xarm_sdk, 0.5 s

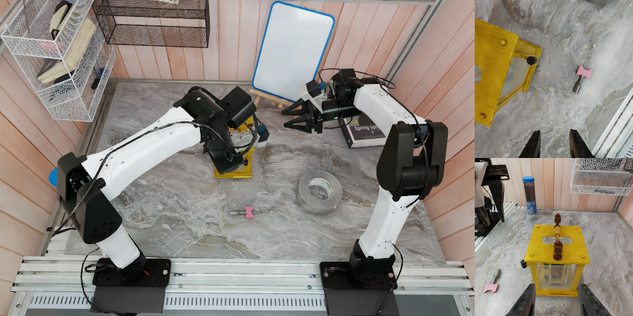R 372 -107 233, -5 97 -25, 100 6 3, 37. L 233 47 209, 14 -21 -97, -91 -42 -4, 26. Camera -151 41 839, 54 -2 -84, 1 -100 2
right.set_servo_cartesian([372.1, -106.7, 233.5, 172.4, -75.3, 100.9])
right.set_gripper_position(339)
left.set_servo_cartesian([233.1, 46.8, 209.4, -177.7, -14.4, -65.8])
left.set_gripper_position(239)

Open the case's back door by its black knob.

right.set_servo_cartesian([371.8, -106.7, 233.5, 172.8, -75.3, 100.5])
right.set_gripper_position(341)
left.set_servo_cartesian([262.4, 9.4, 163.3, -176.0, -41.7, -17.7])
left.set_gripper_position(252)
